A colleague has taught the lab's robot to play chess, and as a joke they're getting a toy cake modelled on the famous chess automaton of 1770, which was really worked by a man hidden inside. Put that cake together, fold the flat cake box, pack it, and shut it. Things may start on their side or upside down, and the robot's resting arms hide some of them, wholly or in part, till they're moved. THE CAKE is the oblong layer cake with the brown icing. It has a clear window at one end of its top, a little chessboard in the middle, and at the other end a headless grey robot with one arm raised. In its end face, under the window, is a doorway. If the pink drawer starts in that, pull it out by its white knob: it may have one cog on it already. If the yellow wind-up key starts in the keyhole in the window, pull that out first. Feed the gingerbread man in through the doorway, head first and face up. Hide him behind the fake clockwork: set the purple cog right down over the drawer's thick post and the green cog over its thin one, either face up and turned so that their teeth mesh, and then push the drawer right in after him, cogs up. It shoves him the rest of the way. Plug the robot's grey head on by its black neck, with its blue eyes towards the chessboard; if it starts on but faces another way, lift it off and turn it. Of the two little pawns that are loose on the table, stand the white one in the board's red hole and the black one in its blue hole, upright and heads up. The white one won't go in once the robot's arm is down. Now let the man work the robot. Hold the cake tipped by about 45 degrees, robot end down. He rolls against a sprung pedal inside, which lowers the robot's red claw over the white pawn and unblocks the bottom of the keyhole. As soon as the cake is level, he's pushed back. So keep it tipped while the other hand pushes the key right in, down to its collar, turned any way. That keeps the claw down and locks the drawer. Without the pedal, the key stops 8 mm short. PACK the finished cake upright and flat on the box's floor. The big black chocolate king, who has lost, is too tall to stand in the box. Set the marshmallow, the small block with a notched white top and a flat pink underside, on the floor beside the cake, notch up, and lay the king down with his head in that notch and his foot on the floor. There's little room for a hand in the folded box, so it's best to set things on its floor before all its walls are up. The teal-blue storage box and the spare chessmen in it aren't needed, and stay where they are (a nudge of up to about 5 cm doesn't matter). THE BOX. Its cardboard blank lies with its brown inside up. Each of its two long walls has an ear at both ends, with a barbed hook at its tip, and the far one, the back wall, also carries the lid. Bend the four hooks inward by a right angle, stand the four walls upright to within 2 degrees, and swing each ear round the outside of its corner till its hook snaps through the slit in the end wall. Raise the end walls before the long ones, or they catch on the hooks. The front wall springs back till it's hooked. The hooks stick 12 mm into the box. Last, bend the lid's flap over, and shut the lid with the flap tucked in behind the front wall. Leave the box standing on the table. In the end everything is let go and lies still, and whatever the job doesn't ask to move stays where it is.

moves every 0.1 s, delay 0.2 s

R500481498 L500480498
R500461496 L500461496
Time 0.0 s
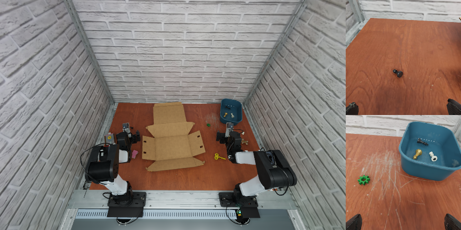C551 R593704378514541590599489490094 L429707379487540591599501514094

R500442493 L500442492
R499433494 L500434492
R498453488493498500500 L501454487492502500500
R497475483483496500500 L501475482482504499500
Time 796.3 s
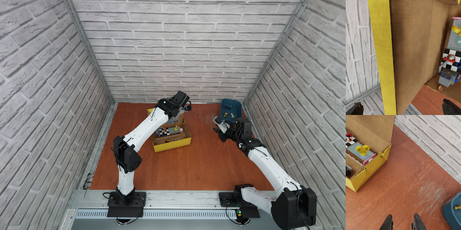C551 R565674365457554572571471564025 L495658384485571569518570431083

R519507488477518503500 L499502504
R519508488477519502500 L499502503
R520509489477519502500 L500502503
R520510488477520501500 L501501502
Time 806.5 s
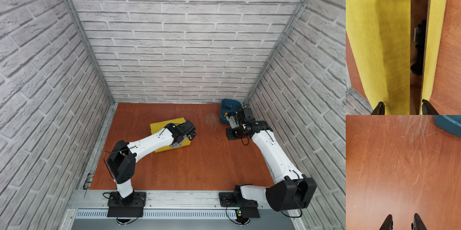C551 R584677354494591541598498518025 L501689357488584553518555418039

L497492511504498501500
L497492511504498501500
L497492511504499501500
L497492511504498501500
L497492511504498501500
L497492511504498501500
L497492511504498501500
L497492511504498501500
L497492511504498501500
L497492511504498501500
L497494510504498501500
L497497507503499501500
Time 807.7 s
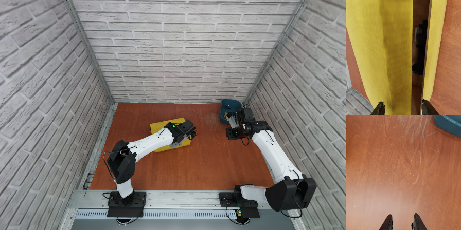C551 R584677354494591541598498518025 L501688357488583554519555419039

L498499504
L499499503
L499499503
L499501505
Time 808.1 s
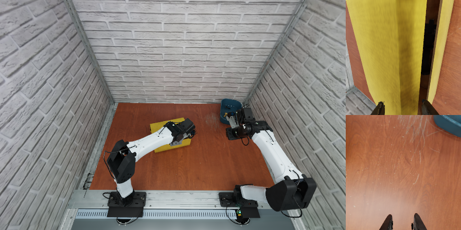C551 R584677354494591541598498518025 L501687358487583555519556420039

L499504507500500499500
L499504506
L501504505
L503503502500500499491
L504503501500500499491
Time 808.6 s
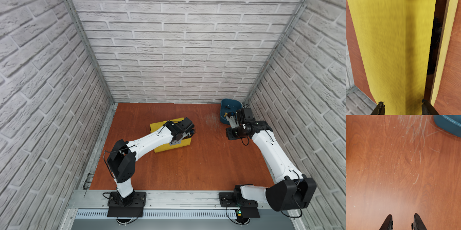C551 R584677354494591541598498518025 L500687360487583555519556420039

L504502501500500498491
L503502501500500498495
L503501502
L503500503
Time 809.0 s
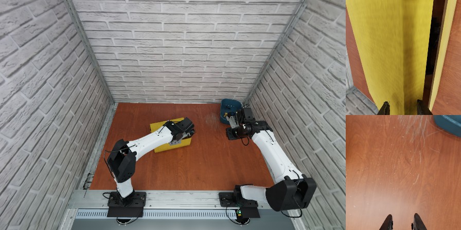C551 R584677354494591541598498518025 L500688360487583554519555419027

L503500503
L503500503
L503500503501500499491
L503500503501500499491
L502500504502500499491
L502500503502500499495
